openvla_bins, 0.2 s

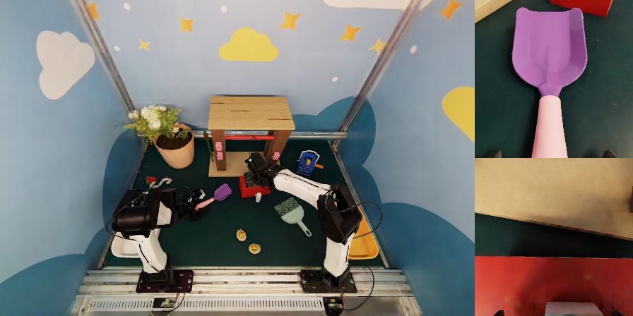R 83 101 927, -13 13 98, 98 -12 15, 69. L -161 224 939, 73 -6 68, 55 64 -53, 64. Camera 884, 2 -64 -77

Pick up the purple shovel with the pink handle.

128 128 128 128 128 128 191 127 128 128 128 127 127 166
